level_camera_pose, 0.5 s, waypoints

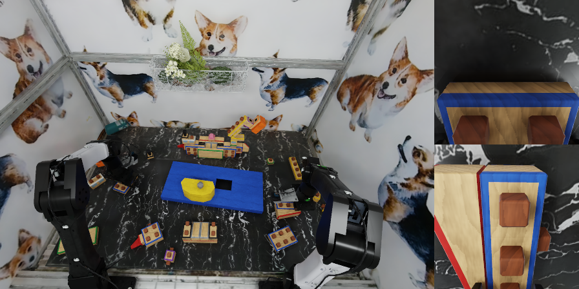R 342 757 333, 4 100 1, 1 -1 100, 35. L -404 788 448, 0 100 -1, 94 0 -33, 83. Camera 803, 2 76 65, 100 -2 0
R585689333504600501501499600035 L399697362500600499594500467083

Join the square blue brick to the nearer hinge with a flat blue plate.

R585689334504600501501499600036 L399697362500600499594500467044
